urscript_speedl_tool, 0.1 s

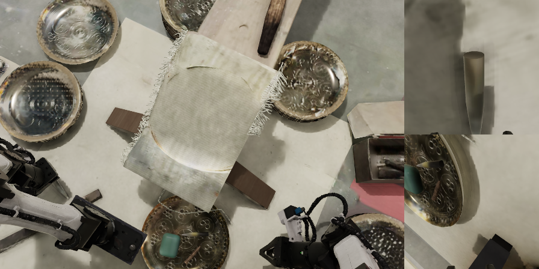R 165 904 -104, -61 79 -6, 78 59 -22, 22. L -446 984 82, -1 100 -4, 75 4 66, 44. Camera 1039, 0 98 22, 100 0 0

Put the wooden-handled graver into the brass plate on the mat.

speedl(in_tool([0.000, 0.000, 0.000, 0.00, 0.00, 0.00]), a=5) # right
rq_move(194) # right
speedl(in_tool([0.000, 0.000, 0.003, 0.00, 0.00, 0.00]), a=5) # left
rq_move(137) # left
